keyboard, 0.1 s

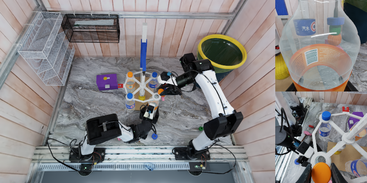R 124 653 386, -79 61 -13, -15 2 99, 29. L 95 830 379, 36 8 93, 93 0 -36, 56. Camera 947, 1 86 50, 100 -1 0

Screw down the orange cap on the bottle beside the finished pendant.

R> x6 L> x40
